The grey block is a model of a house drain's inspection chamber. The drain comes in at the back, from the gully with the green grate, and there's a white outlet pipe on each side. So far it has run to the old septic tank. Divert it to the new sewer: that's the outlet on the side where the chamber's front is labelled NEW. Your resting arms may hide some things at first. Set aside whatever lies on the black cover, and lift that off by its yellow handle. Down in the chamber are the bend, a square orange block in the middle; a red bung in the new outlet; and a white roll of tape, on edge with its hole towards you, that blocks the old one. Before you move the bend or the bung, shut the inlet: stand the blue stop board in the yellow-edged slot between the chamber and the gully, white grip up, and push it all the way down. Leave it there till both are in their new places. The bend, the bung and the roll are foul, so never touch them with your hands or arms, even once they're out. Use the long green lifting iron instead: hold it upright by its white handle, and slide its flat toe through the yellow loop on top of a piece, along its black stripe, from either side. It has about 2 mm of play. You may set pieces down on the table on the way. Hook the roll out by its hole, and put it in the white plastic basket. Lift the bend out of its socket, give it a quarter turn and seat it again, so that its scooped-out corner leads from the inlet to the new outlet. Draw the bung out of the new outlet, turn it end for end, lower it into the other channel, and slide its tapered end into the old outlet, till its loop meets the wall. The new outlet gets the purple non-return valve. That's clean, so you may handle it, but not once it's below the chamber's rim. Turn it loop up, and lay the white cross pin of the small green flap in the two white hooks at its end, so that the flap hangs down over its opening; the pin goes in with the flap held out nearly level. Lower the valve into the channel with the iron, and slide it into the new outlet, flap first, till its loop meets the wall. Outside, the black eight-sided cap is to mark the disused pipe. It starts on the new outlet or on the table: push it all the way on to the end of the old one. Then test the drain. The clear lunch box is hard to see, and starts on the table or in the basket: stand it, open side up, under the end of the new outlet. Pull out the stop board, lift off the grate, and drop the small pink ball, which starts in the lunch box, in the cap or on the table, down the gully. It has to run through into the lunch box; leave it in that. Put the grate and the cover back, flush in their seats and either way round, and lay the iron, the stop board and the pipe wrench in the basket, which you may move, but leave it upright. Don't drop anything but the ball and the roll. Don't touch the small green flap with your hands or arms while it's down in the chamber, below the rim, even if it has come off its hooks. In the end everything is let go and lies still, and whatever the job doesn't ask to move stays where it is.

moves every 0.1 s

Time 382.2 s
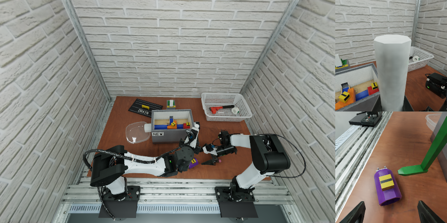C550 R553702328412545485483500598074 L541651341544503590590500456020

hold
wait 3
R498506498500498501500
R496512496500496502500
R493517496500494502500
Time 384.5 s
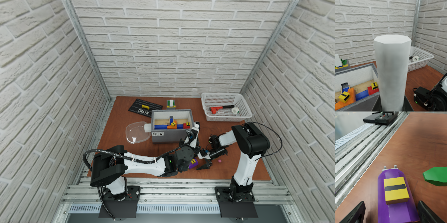C550 R545713323413538468466501594074 L541651341544503590590500456020

R499501504
hold
hold
hold
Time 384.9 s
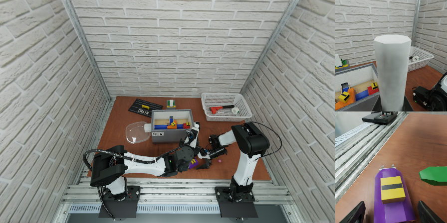C550 R545713324413538469466500594074 L541651341544503590590500456020

hold
hold
R501500500500500500478
R501500500500500500478
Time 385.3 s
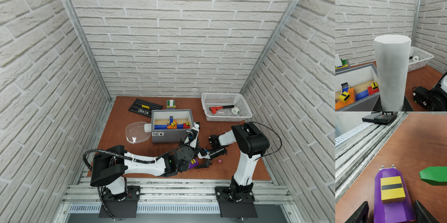C550 R545713324413538469466499594059 L541651341544503590590500456020

R500500500500500500488
hold
hold
hold
R500499500499500499487
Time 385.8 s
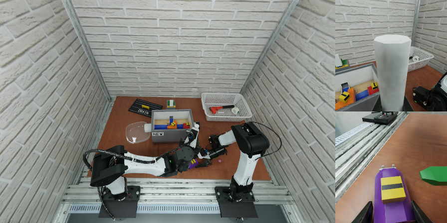C550 R545713324413538469466499594050 L541651341544503590590500456020

R500499500499500499487
R501499500499500499493
R501500499499500499495
R501500499499500500495
R501500498499500500495
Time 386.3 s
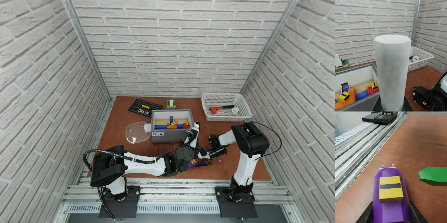C550 R545713324413538469466499594046 L541651341544503590590500456020

R500500499499500499505
R500500499
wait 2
L503497498500499501490
L505495495500499503490
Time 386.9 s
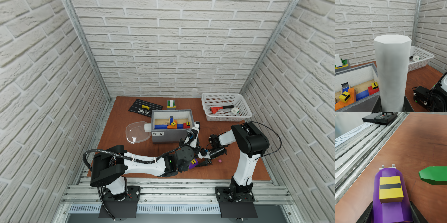C550 R545713324413538469466500594046 L540651341543503590590501457020

L504495495500497502490
L503495494500496501490
L500497497500494500490
L498500500500494501490
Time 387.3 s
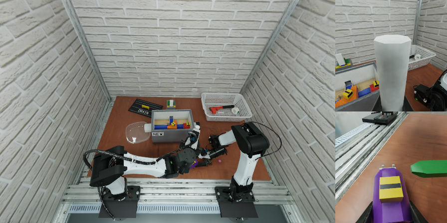C550 R545713324413538469466500594046 L540651339541504591591503459020

L499499502500495500490
L502499501500497500490
L504499501
L505499500
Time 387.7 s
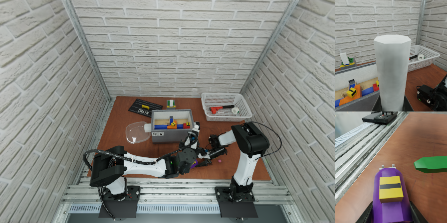C550 R545713324413538469466500594046 L539651340538504592592503462020

L505499500
L505501500
L504504499
L502505500
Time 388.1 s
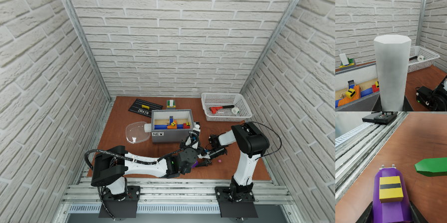C550 R545713324413538469466500594046 L540650340537504593593503462020

L501502500
hold
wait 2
L494507499500497497490
L487515499500494494490
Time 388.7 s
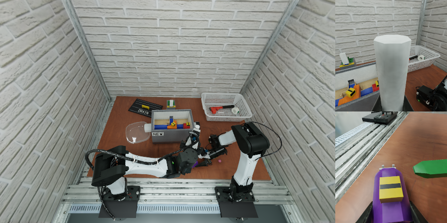C550 R545713324413539469466500594046 L540651340536504593593502463020

L488520499500493495490
L490524501500493498490
L496519502500495500490
L499514502500497502490
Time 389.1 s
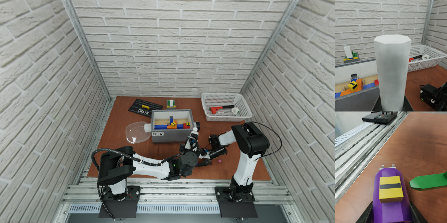C550 R545713324413539469466500594046 L539656340531504595595501469020

L498509501
L498505500
L498503500
L498503500
L498503500
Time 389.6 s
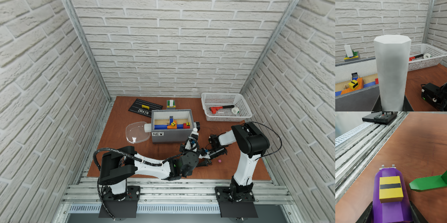C550 R545713324413539469466500594046 L539658340530504595595502470020

L498503500
L498503500
L498504500
L500504498
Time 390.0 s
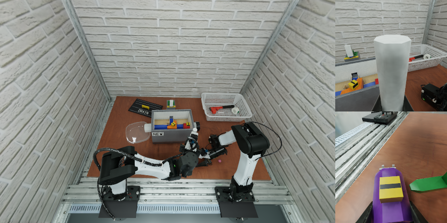C550 R545713324413539469466500594046 L539658340530504595595501470020

L502503496500501501490
L503501495
L503500495
L502500497
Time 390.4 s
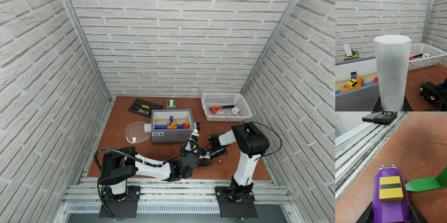C550 R545713324413539469466500594046 L539658339531504595595502469020

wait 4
L498500503
L496501507500499500490
L494501509
L494502509500498501490
L493504508
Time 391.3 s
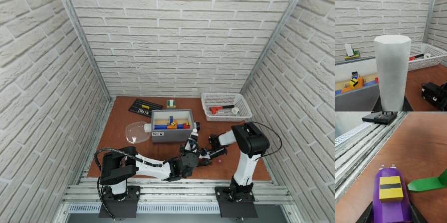C550 R545713324413539469466500594046 L539659340529504595596502470020

L494505505499499502490
L496505502
L498503501
L498503501
L498503501
L497502502
L497503502
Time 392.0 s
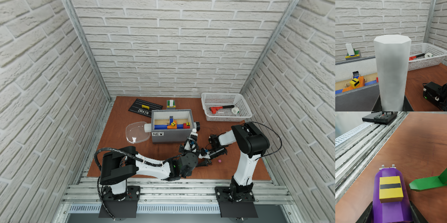C550 R545713324413539469466500594046 L538659340529504596596502471020

L497502502
L498502502
L498501501
hold
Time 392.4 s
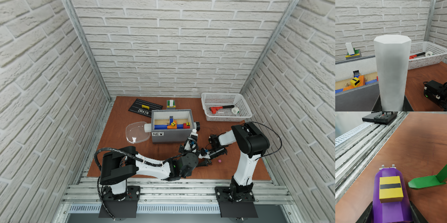C550 R545713324413539469466500594046 L538660340529505596596504471020

L500499500500501500490
L501498498
L502498496501502499490
L503498495
L503497496
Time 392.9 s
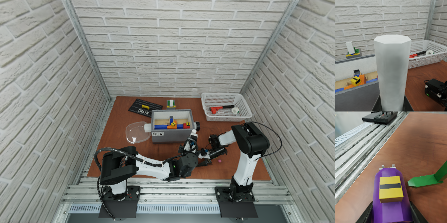C550 R545713324413539469466500594046 L538661340529506596596505471020

L503495497
L503495498
L503495498
L503495497
L503496498
